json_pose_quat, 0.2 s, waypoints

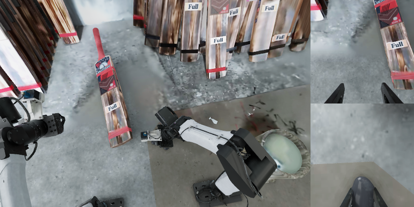R 246 -29 15, 1 43 -90, 100 -6 -2, 30. L 319 333 257, 57 0 -82, 1 -100 0, 58. Camera 65 10 783, 45 -7 -89, -16 -99 0
{"right": {"position": [0.246, -0.029, 0.015], "rotation": [0.158, -0.713, -0.666, -0.154], "gripper": 0.030}, "left": {"position": [0.319, 0.333, 0.257], "rotation": [0.000, -0.954, -0.005, -0.299], "gripper": 0.058}}

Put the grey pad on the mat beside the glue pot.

{"right": {"position": [0.248, -0.031, 0.015], "rotation": [0.150, -0.713, -0.666, -0.156], "gripper": 0.000}, "left": {"position": [0.318, 0.333, 0.257], "rotation": [-0.003, -0.953, -0.004, -0.302]}}
